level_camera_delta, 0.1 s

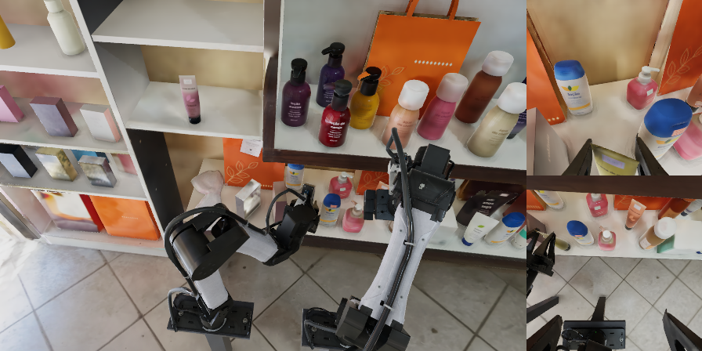R 295 643 448, 8 87 49, 99 -3 -10, 92. L 142 821 600, 37 27 89, 92 0 -38, 37. Camera 955, 1 76 65, 100 -1 0

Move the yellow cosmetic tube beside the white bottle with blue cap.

R500500500500500500500 L500500500500500500499
